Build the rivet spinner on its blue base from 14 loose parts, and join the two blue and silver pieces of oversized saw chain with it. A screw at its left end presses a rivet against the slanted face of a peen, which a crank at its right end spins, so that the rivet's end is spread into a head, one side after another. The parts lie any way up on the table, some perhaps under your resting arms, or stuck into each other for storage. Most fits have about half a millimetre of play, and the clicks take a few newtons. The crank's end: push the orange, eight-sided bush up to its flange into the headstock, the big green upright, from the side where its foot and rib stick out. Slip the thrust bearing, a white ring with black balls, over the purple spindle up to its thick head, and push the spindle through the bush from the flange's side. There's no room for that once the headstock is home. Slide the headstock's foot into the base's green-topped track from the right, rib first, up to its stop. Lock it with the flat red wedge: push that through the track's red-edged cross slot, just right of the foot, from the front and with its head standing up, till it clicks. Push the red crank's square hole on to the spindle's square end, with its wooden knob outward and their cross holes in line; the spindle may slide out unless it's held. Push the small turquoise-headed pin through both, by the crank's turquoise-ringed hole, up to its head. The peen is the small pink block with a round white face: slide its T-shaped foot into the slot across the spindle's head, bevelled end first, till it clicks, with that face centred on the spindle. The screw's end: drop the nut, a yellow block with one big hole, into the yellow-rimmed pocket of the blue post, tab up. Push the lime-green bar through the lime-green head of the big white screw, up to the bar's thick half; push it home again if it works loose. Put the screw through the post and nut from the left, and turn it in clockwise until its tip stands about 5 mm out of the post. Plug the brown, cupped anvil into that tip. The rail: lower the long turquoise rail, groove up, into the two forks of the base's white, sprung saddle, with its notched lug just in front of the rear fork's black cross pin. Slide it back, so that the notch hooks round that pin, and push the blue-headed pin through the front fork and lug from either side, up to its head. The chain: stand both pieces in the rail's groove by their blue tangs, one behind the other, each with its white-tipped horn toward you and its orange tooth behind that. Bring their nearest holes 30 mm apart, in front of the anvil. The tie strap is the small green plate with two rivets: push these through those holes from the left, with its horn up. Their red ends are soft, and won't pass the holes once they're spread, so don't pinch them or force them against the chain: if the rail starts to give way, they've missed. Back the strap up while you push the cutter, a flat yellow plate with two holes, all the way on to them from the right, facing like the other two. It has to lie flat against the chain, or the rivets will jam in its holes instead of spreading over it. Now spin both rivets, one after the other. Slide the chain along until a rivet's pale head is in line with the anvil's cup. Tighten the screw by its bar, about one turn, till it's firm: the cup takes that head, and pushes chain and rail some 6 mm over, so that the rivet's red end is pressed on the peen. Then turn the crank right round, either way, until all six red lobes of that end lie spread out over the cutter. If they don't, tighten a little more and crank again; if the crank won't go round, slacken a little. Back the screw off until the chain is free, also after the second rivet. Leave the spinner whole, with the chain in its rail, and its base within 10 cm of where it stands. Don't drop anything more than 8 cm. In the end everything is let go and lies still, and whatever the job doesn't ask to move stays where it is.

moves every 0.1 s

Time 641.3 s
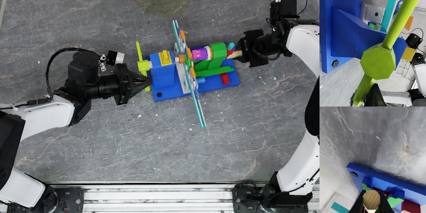C571 R553696359457586527518537409020 L488680329591534525526408531000

R502502493497500499500
R501502493497500499500
R501502494
R501501494
R501501495
R501501497
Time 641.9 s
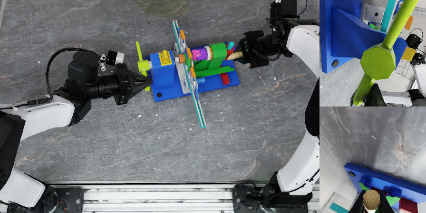C571 R553696358458587525518536408020 L488680329591534525526408531000

R501501498
hold
hold
hold
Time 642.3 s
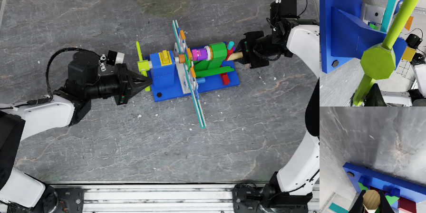C571 R553696357458587525518535408020 L488680329591534525526408531000

R503498488
R505495476
R506488469
R505481469
